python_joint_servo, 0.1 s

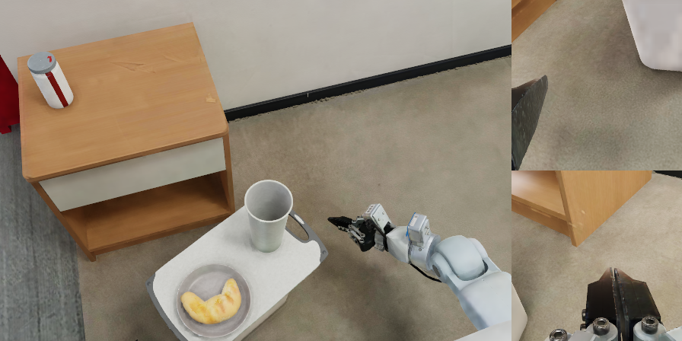R joints -70 57 25 79 21 -1 -36, 508 -263 126, 74 53 -42, 57 -82 -4, 3. L joints 89 -54 -24 -91 -1 -12 28, 369 205 85, 64 -58 -51, -75 -61 -24, 85. Camera 92 77 1134, 51 -18 -84, -34 -94 0
right.servo_j([-1.224, 0.986, 0.440, 1.378, 0.368, -0.012, -0.624])
right.gripper.move(0.003)
left.servo_j([1.555, -0.936, -0.417, -1.592, -0.020, -0.213, 0.487])
left.gripper.move(0.085)

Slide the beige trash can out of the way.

right.servo_j([-1.143, 0.974, 0.376, 1.269, 0.349, -0.010, -0.711])
right.gripper.move(0.002)
left.servo_j([1.491, -0.934, -0.350, -1.549, 0.030, -0.202, 0.528])
left.gripper.move(0.084)
